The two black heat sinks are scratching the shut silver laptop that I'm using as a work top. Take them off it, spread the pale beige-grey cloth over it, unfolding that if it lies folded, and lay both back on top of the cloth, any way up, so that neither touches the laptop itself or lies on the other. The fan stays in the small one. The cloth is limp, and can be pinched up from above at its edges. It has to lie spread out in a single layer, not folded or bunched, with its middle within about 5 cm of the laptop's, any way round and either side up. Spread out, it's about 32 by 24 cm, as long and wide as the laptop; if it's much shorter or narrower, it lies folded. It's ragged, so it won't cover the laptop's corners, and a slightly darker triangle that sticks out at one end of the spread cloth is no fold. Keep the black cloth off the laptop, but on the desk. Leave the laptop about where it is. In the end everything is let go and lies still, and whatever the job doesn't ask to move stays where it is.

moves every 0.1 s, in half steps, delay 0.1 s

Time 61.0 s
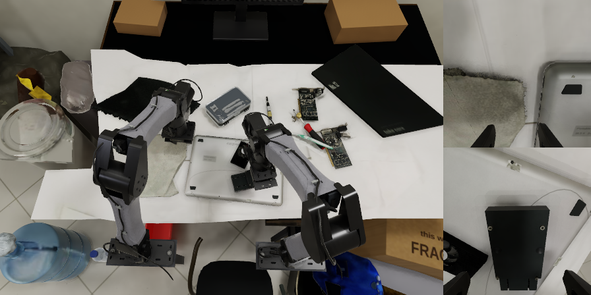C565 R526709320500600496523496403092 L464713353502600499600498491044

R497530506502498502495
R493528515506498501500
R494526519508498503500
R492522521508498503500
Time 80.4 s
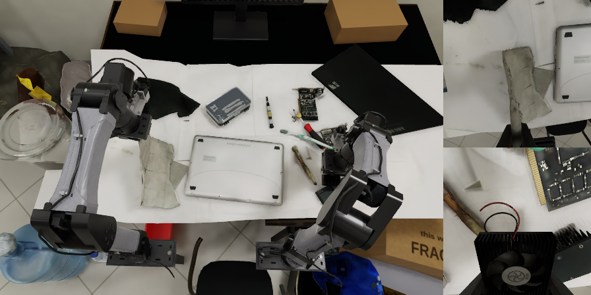C565 R586710322500600498599500488056 L442668337504598519598499483009

R508476501 L501496506
R508480501 L500500504
R504486500 L500502504
R502492498
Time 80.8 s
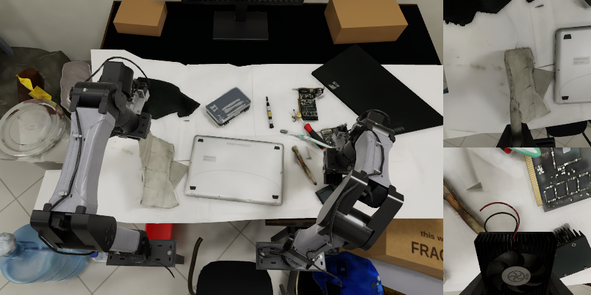C565 R587708322500600498599500489056 L442667338505598520598499483009

R500494498
R502494502
R502494504
R502494504
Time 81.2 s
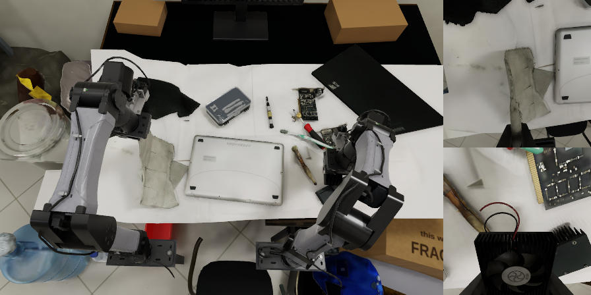C565 R586707322500600498600500490056 L442667338505598520598499483009

R500496502
hold
hold
hold
hold
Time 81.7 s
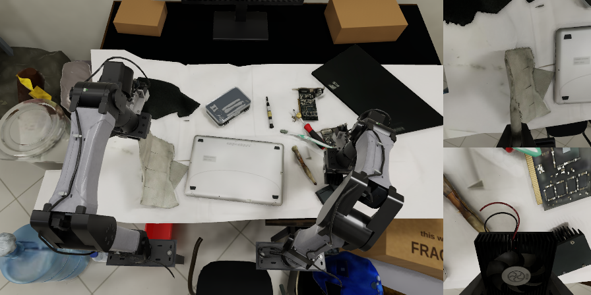C565 R587707322500600498600500490056 L441667338504598520598499483009

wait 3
L514500499502500498492
L526496497
L552494495501502494492
L575490491503502492492
